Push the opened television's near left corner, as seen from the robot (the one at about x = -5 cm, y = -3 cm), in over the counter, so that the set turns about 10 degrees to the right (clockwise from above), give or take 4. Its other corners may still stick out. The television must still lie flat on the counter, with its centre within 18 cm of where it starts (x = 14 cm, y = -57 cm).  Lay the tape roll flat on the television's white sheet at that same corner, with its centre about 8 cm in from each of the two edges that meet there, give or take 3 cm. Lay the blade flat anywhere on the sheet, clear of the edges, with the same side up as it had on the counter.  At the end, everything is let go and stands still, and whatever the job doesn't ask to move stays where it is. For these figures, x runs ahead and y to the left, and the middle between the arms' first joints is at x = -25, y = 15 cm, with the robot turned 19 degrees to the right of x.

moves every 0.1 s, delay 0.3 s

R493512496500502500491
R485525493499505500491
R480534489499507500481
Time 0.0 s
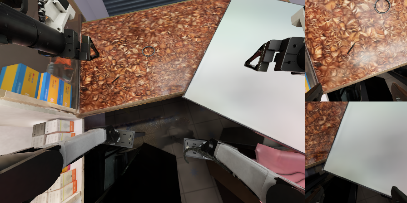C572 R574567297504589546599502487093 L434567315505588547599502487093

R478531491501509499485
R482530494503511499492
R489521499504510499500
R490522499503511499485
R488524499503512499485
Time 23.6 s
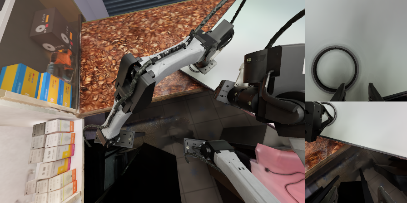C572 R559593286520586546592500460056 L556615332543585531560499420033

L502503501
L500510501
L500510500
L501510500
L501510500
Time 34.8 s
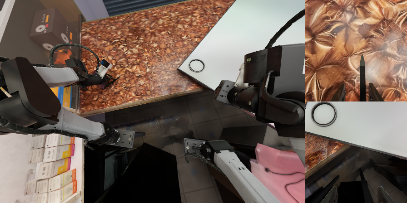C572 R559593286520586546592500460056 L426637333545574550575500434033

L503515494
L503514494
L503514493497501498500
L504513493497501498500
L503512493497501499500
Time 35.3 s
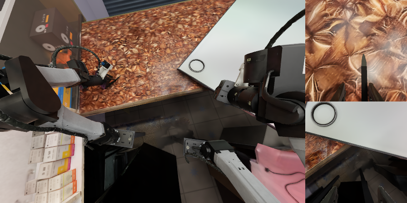C572 R559593286520586546592500460056 L426639333544574551575501434033

L503512493497500499500
L503512493497500498500
L503511493497500499500
L503511493497500499500
L502511492496500500500
L501511492496500500473
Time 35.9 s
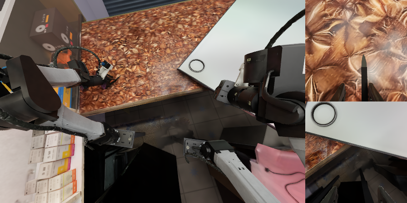C572 R559593286520586546592500460056 L426639334545573551574500433033

L501511492495500500473
L500511492495499501486
L500511491495499501500
L500510492495499501500
L500510492495499501500
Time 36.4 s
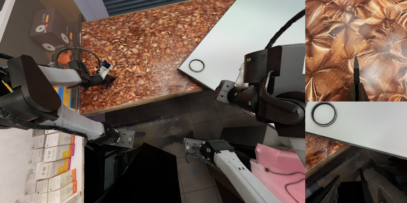C572 R559593286520586546592500460056 L427639334546572552574501433007

L500501492495499501500
L500492492495499501500
L500481492495499501500
L499471492495499501500
L498467497
L497464504
L497467507505500502500
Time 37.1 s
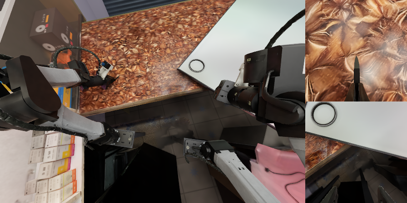C572 R559593286520586546592500460056 L428639332547574549574497433007

L497471508505501502500
L497475508506501502500
L497476510506501502500
L497477511507501502500
L496477512508501503500
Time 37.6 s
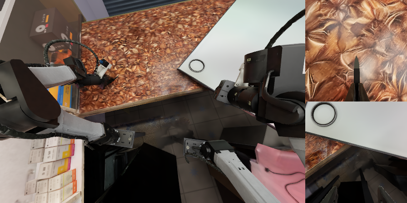C572 R559593286520586546592500460056 L428634329547576545575493434007

L496477513508500503500
L496477513508500503500
L496477512508501503500
L497480511507501502500
L498488507505501501500
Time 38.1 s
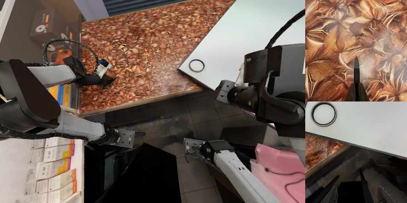C572 R559593286520586546592500460056 L428634329547577544575492434007

L501497502
hold
hold
L503500502
L508499508500501500500
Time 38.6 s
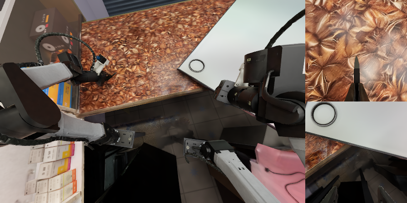C572 R559593286520586546592500460056 L427628332545575548575498434007

L516498517498503500500
L525496528497503501500
L534497538495503502500
L544502540492502503500
L556505542491501504500
L568505542491500505500
L581504540492499505500
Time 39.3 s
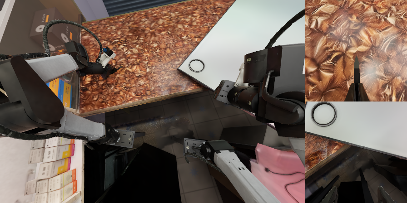C572 R559593286520586546592500460056 L438624341548575545568501426007

L593504536493497505500
L604504528494496505500
L613505517495495505500
L617505504496495504500
L618506491497494502500
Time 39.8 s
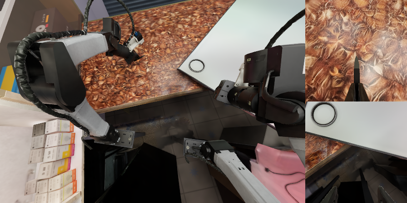C572 R559593286520586546592500460056 L474621358550579536557501418007

L615507479498493501500
L610508470499492500500
L601508463499492499500
L589508460499491498500
L574509460499491498500
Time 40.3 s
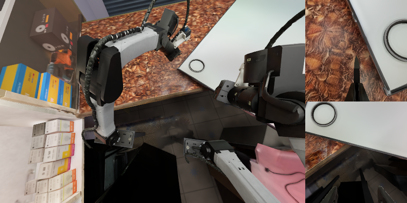C572 R559593286520586546592500460056 L529617353553579532550502413007

L558510466499491498500
L541511476500491499500
L523512489500491500500
L508513502500491501500
L499514512500491502500
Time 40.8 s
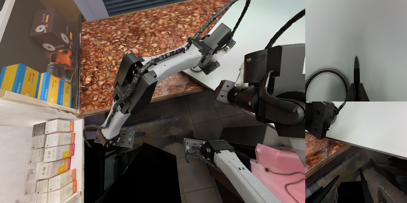C572 R559593286520586546592500460056 L567615331558576530547499412007

L496514515501492502500
L497514513501493502500
L497514513501494502500
L497514512501494502500
L498512511501495501500
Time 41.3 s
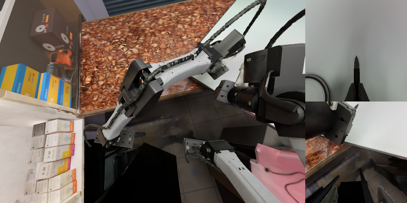C572 R559593286520586546592500460056 L572615326558575531549498413007

L498507509501496500500
L500500507
L500497504
L501498501
hold
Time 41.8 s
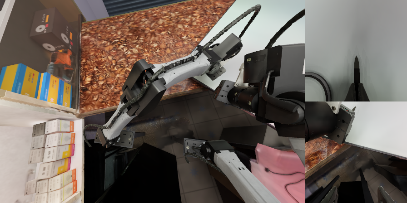C572 R559593286520586546592500460056 L571619328555577534553499415007

hold
L499501498
L499501498
L499501498
L499501498
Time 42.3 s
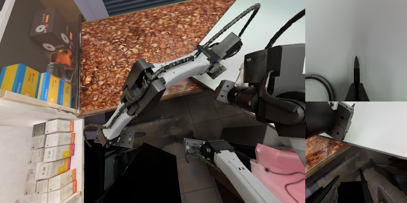C572 R559593286520586546592500460056 L571618330555575535554500416007

L499501498
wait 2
L500498499
L500497499
L500497500
L500497500
L500497500
L500497500
L500506500
L500515500
L501520500
L502518501
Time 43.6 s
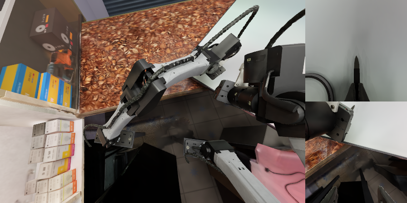C572 R559593286520586546592500460056 L571619329555576535554500416007

L504514502
L504515502
L502514501
L500513500
L499513499498501502519
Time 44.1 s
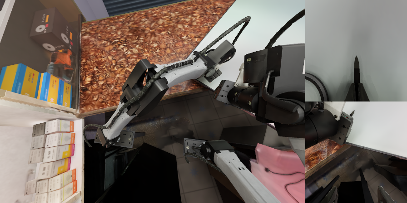C572 R559593286520586546592500460056 L570625329555576535554500416007

L499513499498500502519
L499513499498500502513
L499513499
L498512499
L499511499
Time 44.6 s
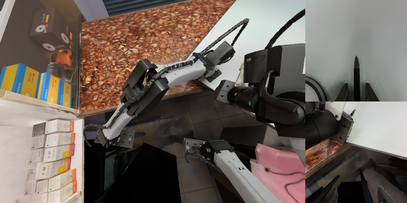C572 R559593286520586546592500460056 L571625329557574536554500416025

L497499498
L496487497
L487470491499501502514
L479453486499501501514
L473445482500501500520
L472437482501500498513
